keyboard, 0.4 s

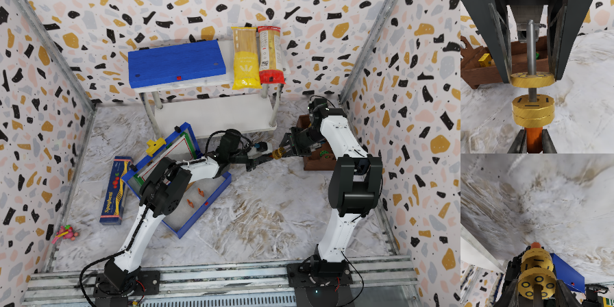R 193 827 529, -55 83 9, 18 22 -96, 36. L 149 877 535, 95 27 14, 9 19 -98, 15. Camera 949, 0 85 53, 100 0 0

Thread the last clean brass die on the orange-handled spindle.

R> a1 x36 L> x15
